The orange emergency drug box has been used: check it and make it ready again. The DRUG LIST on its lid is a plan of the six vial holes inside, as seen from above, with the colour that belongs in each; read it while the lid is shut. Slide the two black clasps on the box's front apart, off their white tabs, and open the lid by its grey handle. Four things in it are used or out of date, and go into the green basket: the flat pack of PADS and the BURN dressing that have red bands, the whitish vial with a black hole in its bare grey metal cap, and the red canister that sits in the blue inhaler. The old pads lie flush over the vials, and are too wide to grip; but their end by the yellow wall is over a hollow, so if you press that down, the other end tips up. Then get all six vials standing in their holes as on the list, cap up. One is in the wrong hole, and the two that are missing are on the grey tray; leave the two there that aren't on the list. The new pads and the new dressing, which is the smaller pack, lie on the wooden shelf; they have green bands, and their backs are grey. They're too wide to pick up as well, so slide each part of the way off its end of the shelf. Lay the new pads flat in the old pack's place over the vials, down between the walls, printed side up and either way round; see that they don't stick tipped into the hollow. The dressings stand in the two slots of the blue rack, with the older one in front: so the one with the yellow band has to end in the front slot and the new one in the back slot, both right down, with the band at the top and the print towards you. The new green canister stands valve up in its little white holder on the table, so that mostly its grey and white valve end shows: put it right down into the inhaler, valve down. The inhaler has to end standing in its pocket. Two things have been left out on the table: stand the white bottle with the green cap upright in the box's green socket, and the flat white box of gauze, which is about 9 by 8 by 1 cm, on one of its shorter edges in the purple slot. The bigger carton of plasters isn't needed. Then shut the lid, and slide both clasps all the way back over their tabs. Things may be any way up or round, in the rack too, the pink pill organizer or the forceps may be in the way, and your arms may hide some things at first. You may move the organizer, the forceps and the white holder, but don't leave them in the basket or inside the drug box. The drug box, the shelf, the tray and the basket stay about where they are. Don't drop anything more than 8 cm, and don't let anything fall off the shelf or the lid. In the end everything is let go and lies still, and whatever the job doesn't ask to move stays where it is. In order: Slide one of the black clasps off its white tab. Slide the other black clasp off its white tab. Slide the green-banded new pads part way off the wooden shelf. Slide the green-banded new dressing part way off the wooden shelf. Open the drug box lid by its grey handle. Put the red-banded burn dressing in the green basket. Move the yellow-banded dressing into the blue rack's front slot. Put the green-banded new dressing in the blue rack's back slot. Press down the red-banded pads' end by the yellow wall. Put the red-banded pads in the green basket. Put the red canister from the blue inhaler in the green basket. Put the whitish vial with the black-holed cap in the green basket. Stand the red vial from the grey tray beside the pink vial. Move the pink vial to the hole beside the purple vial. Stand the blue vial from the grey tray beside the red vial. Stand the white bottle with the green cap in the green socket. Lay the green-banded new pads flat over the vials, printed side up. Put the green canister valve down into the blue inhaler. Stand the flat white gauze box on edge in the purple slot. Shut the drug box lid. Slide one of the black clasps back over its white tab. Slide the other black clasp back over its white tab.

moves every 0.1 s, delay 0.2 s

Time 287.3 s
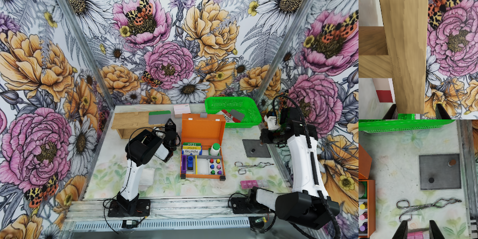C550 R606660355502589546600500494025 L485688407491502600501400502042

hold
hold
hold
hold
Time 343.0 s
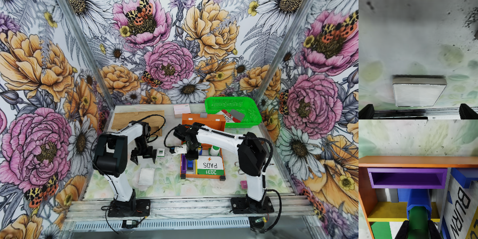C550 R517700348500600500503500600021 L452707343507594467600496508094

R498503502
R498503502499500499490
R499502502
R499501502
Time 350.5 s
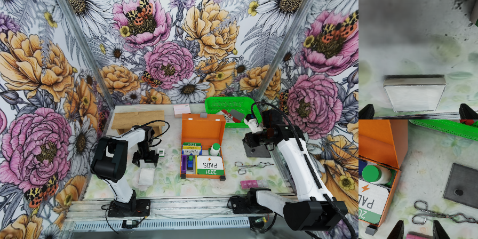C550 R586664355487588545596500528033 L454710339503596471600497498094

L501507497496501501500
L501507496496501501500
L501508496495501501500
L502507496496501501500
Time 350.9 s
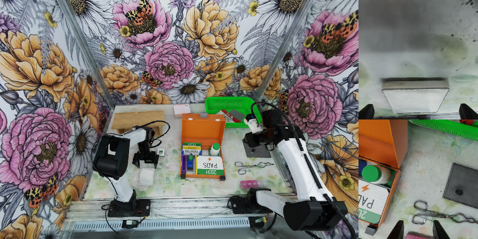C550 R587664355487588545596500528033 L454712338502594467600498498094

L502508496495501501500
L502508496495501501500
L501507497496501501500
L502507497496501501500
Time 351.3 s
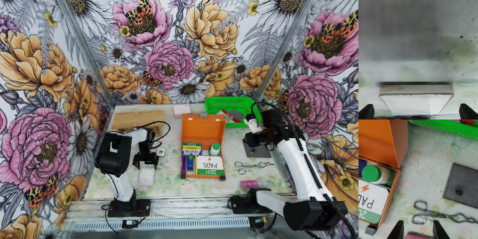C550 R587664355487588545596500528033 L454714336501593462600499499094

L502507497496501501500
L502507497496501501500
L502507497496501501500
L502507498496501501500
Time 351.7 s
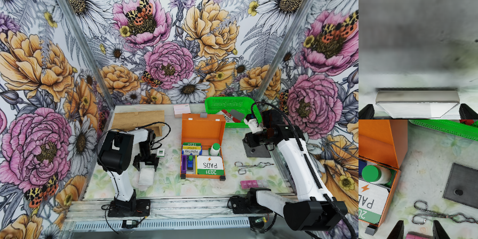C550 R587664355487588545596500528033 L454716335500591458600500499094

L503507498496501501500
L503505499497501501500
L503502501
L503501502
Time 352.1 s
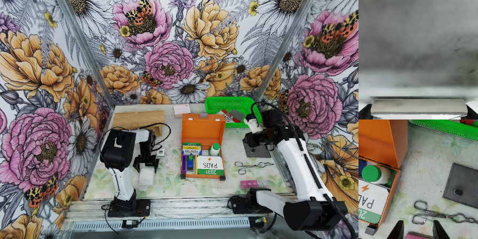C550 R587664355487588545596500528033 L453718334499589454600500499094

L503501502
L503501502
L503501502
L503501502
L502501502
L501501502
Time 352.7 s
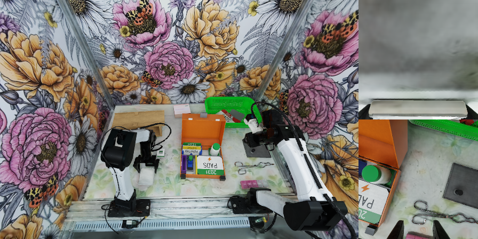C550 R587664355487588545596500528033 L454718334498589454600501498094

L501501502
L501501502
L501501502501500500460
L501501502501500500460
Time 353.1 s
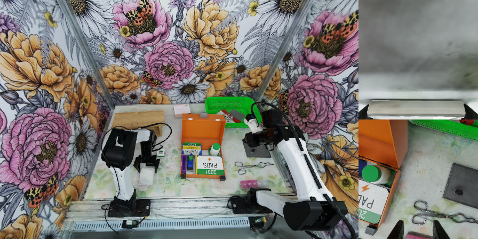C550 R587664355487588545596500528033 L454718334498588453600501497094

L499501502501500500460
L499501502501500500460
L499501502501500500460
L499501502
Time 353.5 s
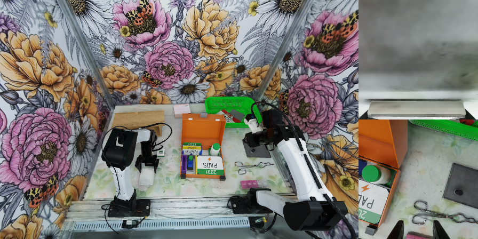C550 R587664355487588545596500528033 L454718334498588453600500497081

L499501502
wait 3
L499487499
L499474497499501500490
L502464498501501498490
L506456498502502496490
L511459495506504491490
L517466493508507487490
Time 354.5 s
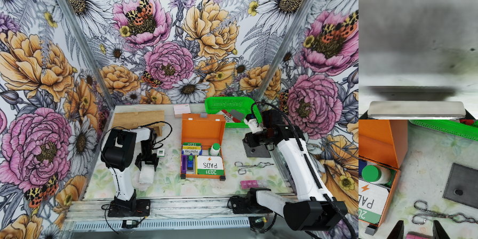C550 R587664355487588545596500528033 L455714337499591458600500497081

L522471492509510484490
L526476492510512481490
L529479494511513480490
L530481497512514478490
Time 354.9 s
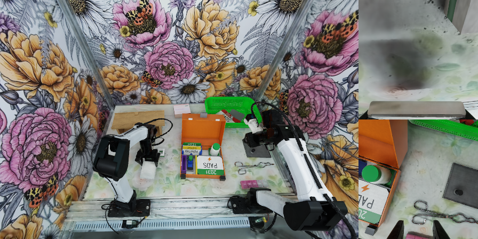C550 R587664355487588545596500528033 L459705339506595471599491489081

L531480500513515478490
L531480500513515478490
L531480500514516479490
L531480500514516479490
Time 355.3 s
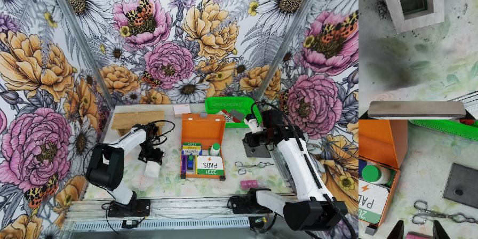C550 R587664355487588545596500528033 L467701341519597483594477475081

L531480501514517479490
L531480501515518479490
L531480501515518479490
L532479500516519479490
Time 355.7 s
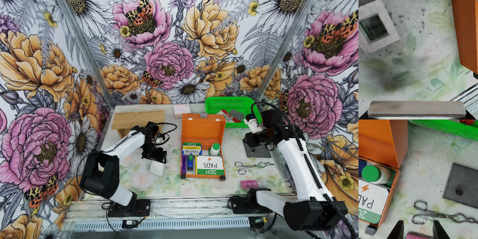C550 R587664355487588545596500528033 L474697343532595493585469458081

L532478501517519479490
L532477501517520479490
L531477501517520479490
L530477500518520479490
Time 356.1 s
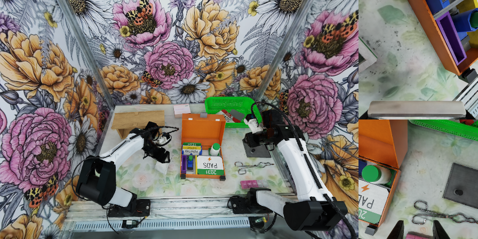C550 R587664355487588545596500528033 L481694344544590501573464441081

L530477499519520479490
L530476499519521479490
L530475499520521479490
L530475499520521480490
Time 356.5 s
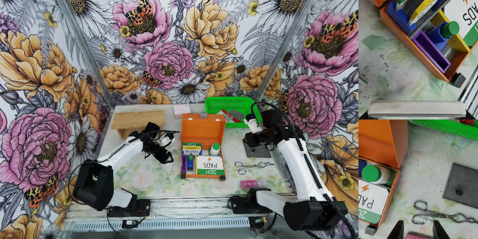C550 R587664355487588545596500528033 L487691345556582505558465426081

L529475497521521480490
L529474497521522479490
L527474497522522479490
L527474496522522479490
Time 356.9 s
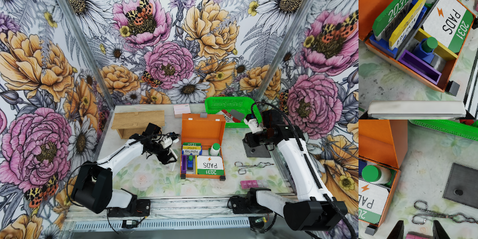C550 R587664355487588545596500528033 L493689346567574507541472413081

L526474495523522480490
L526474494523522480490
L524474494524522479490
L524475493524522479490
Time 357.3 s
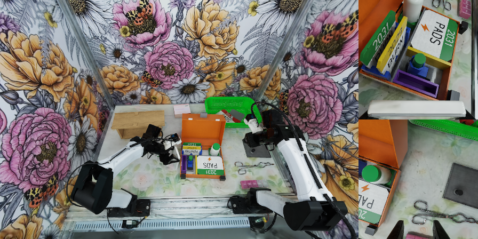C550 R587664355487588545596500528033 L499686347577564507523483404081

L522478493523522480490
L521480493523521481490
L516488492517517485490
L511493491511512489490
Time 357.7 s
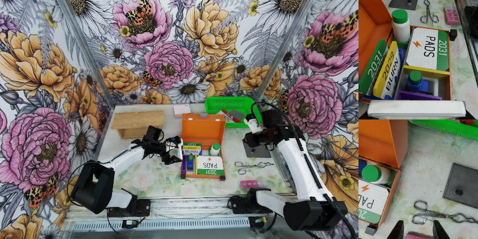C550 R587664355487588545596500528033 L503684347585552506507500400081

L508495491507509491490
L507496491505508493490
L506497491504507493490
L506497491503507494490
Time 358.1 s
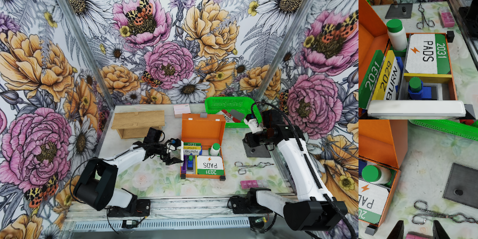C550 R587664355487588545596500528033 L505686346587549504502505400081

L505498491502506494490
L505495492502506494490
L505493491502506494490
L505491492502506494490
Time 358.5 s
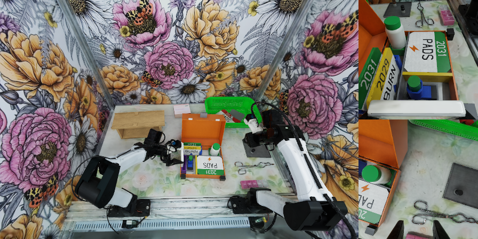C550 R587664355487588545596500528033 L505688346587549504501505400081

L505490492502506494490
L505490491502506494490
L505490491502506494490
L504491492502505495490
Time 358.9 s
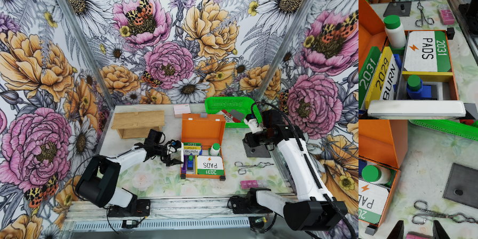C550 R587664355487588545596500528033 L505688346588548503501505400081

L503492494502504496490
L501494497502502497490
L500495499
L500497500
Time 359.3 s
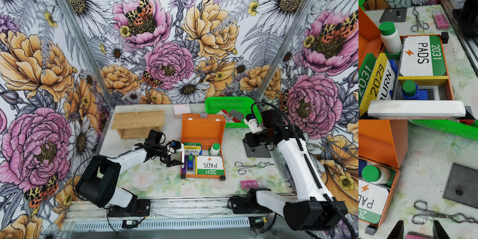C550 R587664355487588545596500528033 L506687344589545500497506400081

L500498501
hold
hold
hold
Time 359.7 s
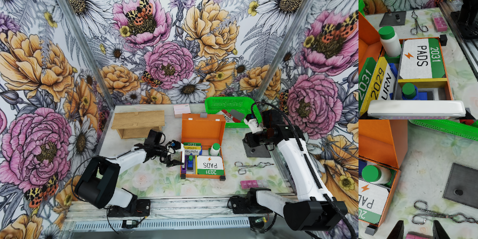C550 R587664355487588545596500528033 L507686344590543500496508400081

L500503501498499501490
L502506502496499502490
L502506502495499502490
L502509503495499502490
L502511504494499503490
L502509504495499503490
L502506504496499502490
L502502504497499501490
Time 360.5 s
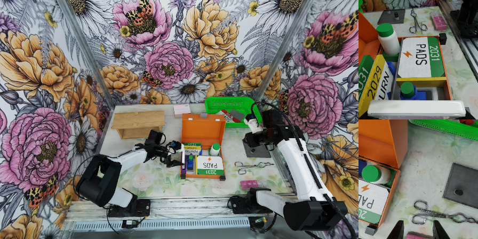C550 R587664355487588545596500528033 L507688344589545498496505400081

L502502504
L502502504
L502502504
L502501504
L501500503
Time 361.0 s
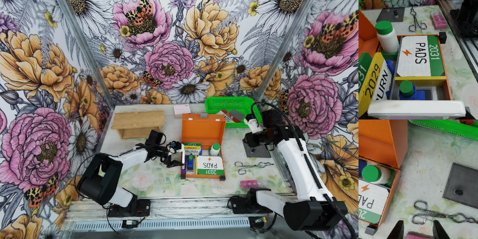C550 R587664355487588545596500528033 L507689344589545498496503400081

hold
hold
hold
hold
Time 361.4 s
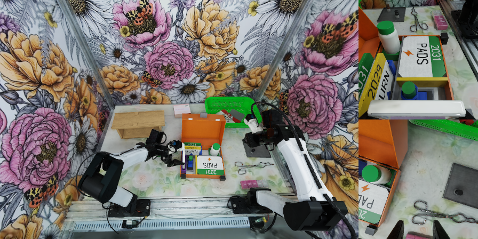C550 R587664355487588545596500528033 L507689345589545498497502400081

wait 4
L500501501
L501501501
L501502501
L501502501500500501490
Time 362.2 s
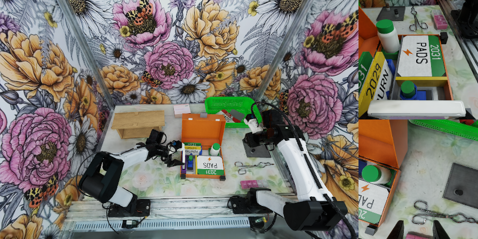C550 R587664355487588545596500528033 L507689345589545497497501400081

L501503502
L501505502499500501490
L501506502
L501507502498500502490
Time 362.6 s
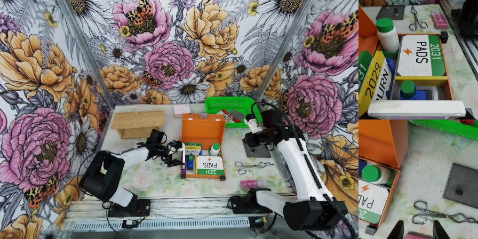C550 R587664355487588545596500528033 L507690345589546497496500400081

L501506503
L502507503
L501509502
L501510501502500500490
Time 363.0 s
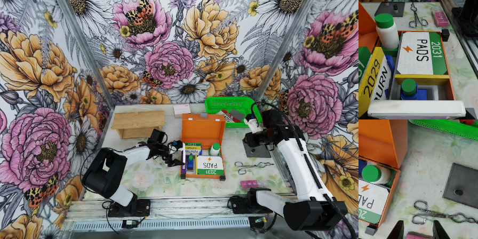C550 R587664355487588545596500528033 L508692346588547496497498400081

L501509501503500499490
L501509500504500499490
L500511500504500499490
L500512500504500499490
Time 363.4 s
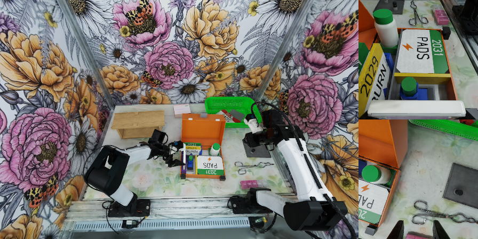C550 R587664355487588545596500528033 L508694346588547495496497400081

L500511500504500500490
L499511499503500500490
L499511499
L499513498
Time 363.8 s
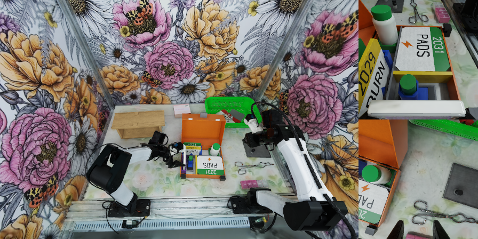C550 R587664355487588545596500528033 L508696346588547496496498400081

L498512497
L498508498
L499505498
L499505498
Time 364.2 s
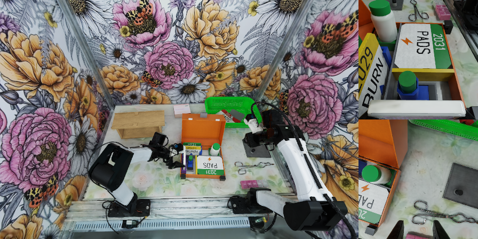C550 R587664355487588545596500528033 L508699346588547496496498400081

L499505498
L498505498
L499504498
L499503498
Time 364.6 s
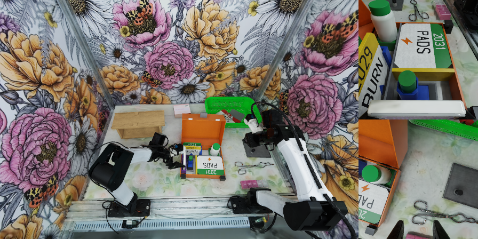C550 R587664355487588545596500528033 L508699346588547497496499400081

L499501499
hold
hold
hold
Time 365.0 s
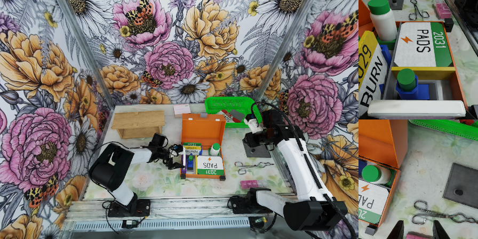C550 R587664355487588545596500528033 L508700345588547497496501400081

R492496512501504499526 L499501498499501501514
R483492523502507498526 L499502497498501501513
R478487533504510497514 L499502496497501501512
R476482539508513497500 L491498495496501501500
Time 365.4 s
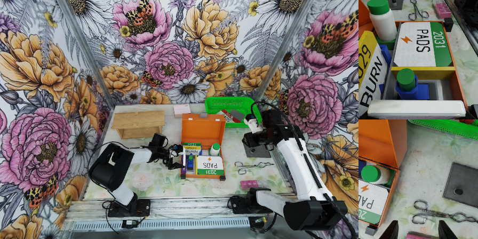C550 R584664356488589543596500528059 L508700345588547497496501400093

R477480540510514498500 L483495493495501501500
R477480538510514499500 L477491492495502501500
R475481537510513500500 L475484496496501500500
R472481536511513501500 L476479498497500499500
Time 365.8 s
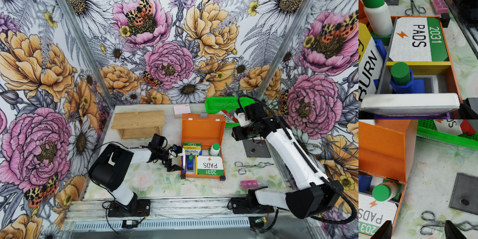C550 R574662366493588547598496522059 L504701344587549495495498400093

R470482534511512501500 L478478500498500499500
R468482533511511502500 L477479501498495500500
R467481533512511503500 L477480502496490502500
R467482532512511503500 L478480502496487503500
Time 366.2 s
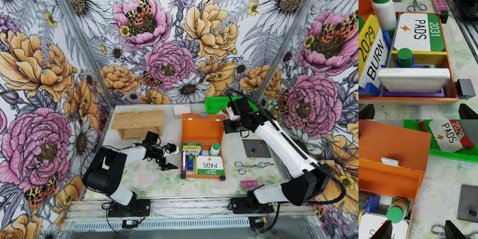C550 R564659374496585552599495514059 L497698345586551497498497400093

R465482531512510504500 L477484501494485505500
R463482530512510505500 L475490500490483507500
R463483529512510506500 L474495499488482508500
R461484527513509507500 L473495499488481509500
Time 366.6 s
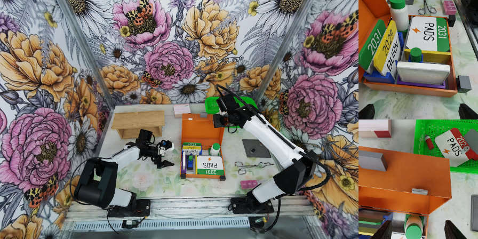C550 R552656382497581558600497508059 L491691347585552508510499400093

R460486526513508507500 L473493500488480508500
R463487524512507507500 L475492500489481508500
R473495525510505505500 L472488502489479508500
R484504526507504503500 L470484505490477509500
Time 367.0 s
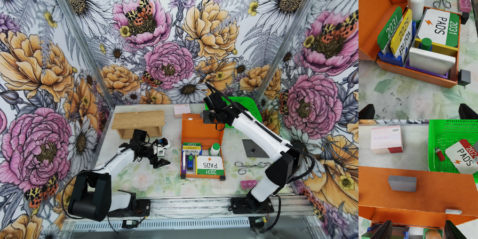C550 R539655387496576564600502504059 L484689347579559517526493404093

R492504520505503501500 L467479508491474509500
R496501514504503501500 L466478509491474509500
R499497509504503500500 L465479507490473510500
R500494508504503501500 L464480506489473510500
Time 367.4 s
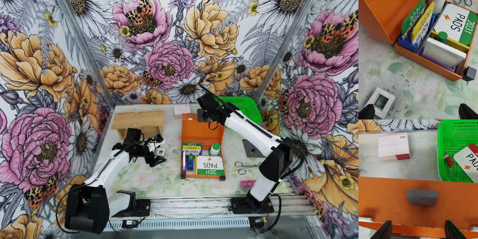C550 R535658391495575566600504503059 L475683349569567529546491412093

R500495507504503500500 L464480505490472510500
R500495507504502500500 L463479504490472510500
R500495507504502500500 L463479503491472509500
R500495507503502501500 L463479502491472509500
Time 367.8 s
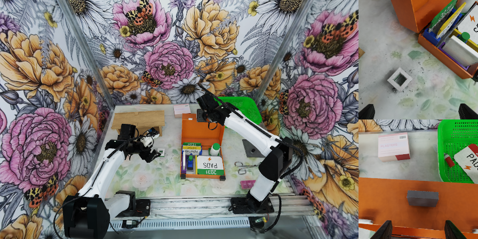C550 R535658391495575566600504503059 L466678352554575539566490426093

R500496506503502500500 L463479501492472509500
R500497505 L463478500492472509500
R499497504 L463479498493474509500
R499498502 L466483497493476508500
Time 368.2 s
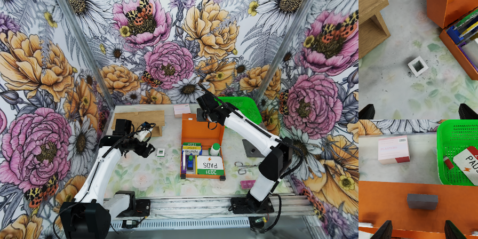C550 R535657393496573568600503502059 L457671353537581545582493444093

R499498501 L470488496493479506500
L478493495494484504500
L480493495496486503500
L482492496497488503500
